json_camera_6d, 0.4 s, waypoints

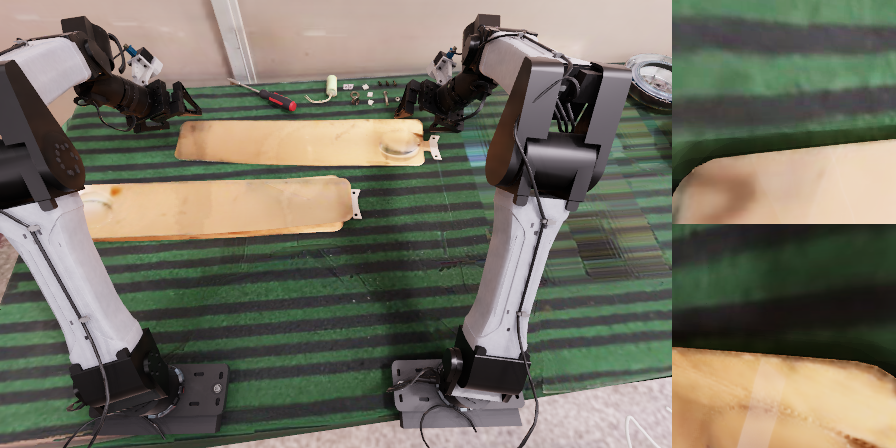R 181 -233 714, -41 12 90, 90 20 38, 95. L -343 -234 702, 37 2 93, 92 -19 -36, 95. Camera 587, 1 -46 -89
{"right": {"position": [0.181, -0.233, 0.714], "rotation": [0.133, -0.972, 0.194, 0.903, 0.200, 0.380], "gripper": 0.095}, "left": {"position": [-0.343, -0.234, 0.702], "rotation": [-0.167, -0.982, 0.083, 0.916, -0.186, -0.356], "gripper": 0.095}}

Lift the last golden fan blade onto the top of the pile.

{"right": {"position": [0.179, -0.225, 0.727], "rotation": [0.135, -0.972, 0.192, 0.904, 0.200, 0.378], "gripper": 0.094}, "left": {"position": [-0.342, -0.224, 0.718], "rotation": [-0.165, -0.983, 0.085, 0.917, -0.184, -0.354], "gripper": 0.095}}
